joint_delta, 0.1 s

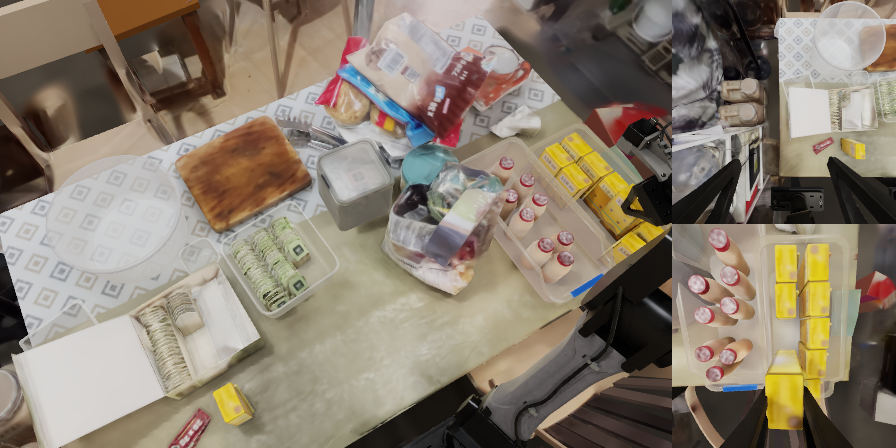R joints -74 121 118 -79 -15 -72, 166 -649 154, 30 -5 -95, -2 -100 4, 30. L joints 13 78 100 -84 6 12, 280 291 306, 47 1 -88, 1 -100 -1, 92. Camera 76 -56 828, 38 -21 -90, -48 -88 0

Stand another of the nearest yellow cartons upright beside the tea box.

R518415500467498529489
